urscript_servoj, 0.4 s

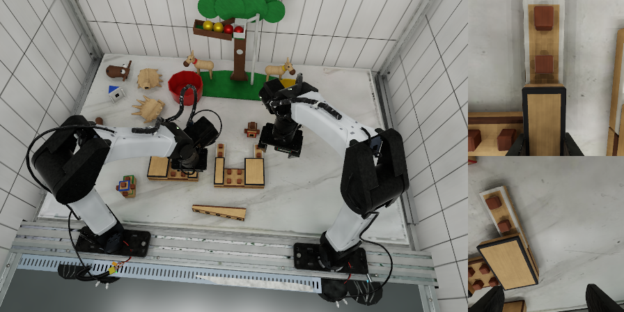R joints 30 100 79 -68 1 41, 276 -145 113, 1 0 -100, -20 -98 -1, 70. L joints -42 96 53 -35 -11 -44, 254 112 33, 26 1 -97, 4 -100 1, 31. Camera -147 -41 847, 48 3 -88, 7 -100 1
servoj([0.5300, 1.7414, 1.3735, -1.1882, 0.0104, 0.7241]) # right
rq_move(62) # right
servoj([-0.7348, 1.6841, 0.9242, -0.6044, -0.1869, -0.7684]) # left
rq_move(170) # left

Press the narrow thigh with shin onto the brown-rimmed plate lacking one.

servoj([0.5904, 1.7691, 1.2782, -0.9061, 0.1473, 0.6936]) # right
rq_move(49) # right
servoj([-0.7238, 1.6839, 0.9249, -0.5998, -0.1735, -0.7581]) # left
rq_move(128) # left
